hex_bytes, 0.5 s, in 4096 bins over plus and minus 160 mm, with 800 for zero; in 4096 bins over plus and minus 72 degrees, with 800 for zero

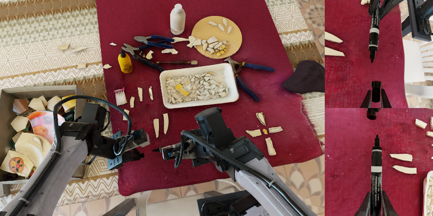R 57 669 82, -50 86 12, -15 -23 96, 16. L -87 671 55, 66 74 -14, 17 -32 -93, 13. Camera 743, -1 95 30, 100 1 0

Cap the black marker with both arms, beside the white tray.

7FC8018068038007FFFFF81D80F82A7F57FB7FDFFF
